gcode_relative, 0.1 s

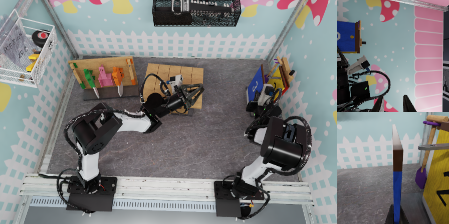R 403 -405 146, 99 -9 -13, -9 -100 -2, 4. L 326 -125 279, 42 -86 29, 1 32 95, 23. Camera -139 -19 922, 48 2 -87, 4 -100 0

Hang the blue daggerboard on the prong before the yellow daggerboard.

T1 G91 G1 X-0.4 Y-3.1 Z-0.1 A0.2 B0.2 C0.2 S0.0
T2 G91 G1 X0.0 Y0.0 Z-0.4 A0.2 B0.1 C0.0 S23.9
